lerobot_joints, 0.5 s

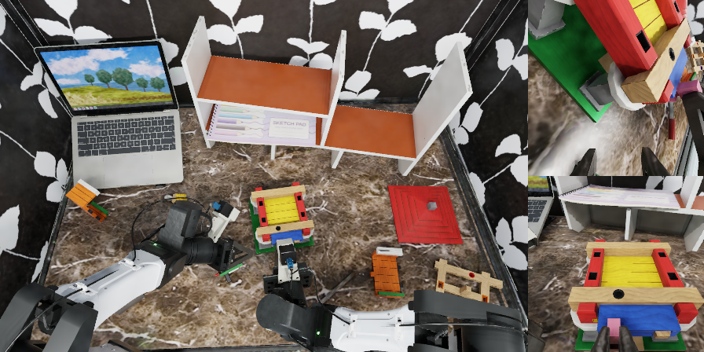R joints 75 101 35 33 63 32, 237 -8 100, 96 12 -25, 12 -99 -1, 9. L joints -24 87 32 0 42 -12, 242 77 65, 13 -79 -59, -48 -58 66, 38. Camera 22 40 818, 49 -2 -87, -3 -100 1
{"right_j1.pos": 74.8, "right_j2.pos": 100.9, "right_j3.pos": 34.5, "right_j4.pos": 32.6, "right_j5.pos": 63.4, "right_j6.pos": 31.6, "right_grip.pos": 9, "left_j1.pos": -23.6, "left_j2.pos": 87.3, "left_j3.pos": 32.2, "left_j4.pos": 0.1, "left_j5.pos": 42.1, "left_j6.pos": -11.6, "left_grip.pos": 39}

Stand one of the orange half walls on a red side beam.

{"right_j1.pos": 75.5, "right_j2.pos": 100.3, "right_j3.pos": 34.4, "right_j4.pos": 30.4, "right_j5.pos": 64.4, "right_j6.pos": 33.0, "right_grip.pos": 24, "left_j1.pos": -23.6, "left_j2.pos": 87.3, "left_j3.pos": 32.2, "left_j4.pos": 0.1, "left_j5.pos": 42.1, "left_j6.pos": -11.6, "left_grip.pos": 40}
